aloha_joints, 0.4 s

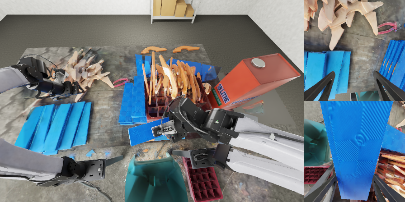R joints 48 68 40 -36 -9 -53, 154 -89 210, 15 42 -89, 95 17 24, 78. L joints 18 108 74 -42 13 6, 385 398 178, 28 -14 -95, 15 -97 19, 91. Camera 66 5 690, 43 -7 -90, -9 -100 4
[0.309, 1.880, 1.293, -0.736, 0.230, 0.096, 0.99, 0.841, 1.181, 0.694, -0.636, -0.150, -0.920, 0.85]

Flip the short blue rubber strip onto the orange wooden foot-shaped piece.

[0.338, 2.167, 1.566, -0.906, 0.063, 0.291, 1.00, 0.870, 1.321, 0.772, -0.803, -0.075, -0.797, 0.61]
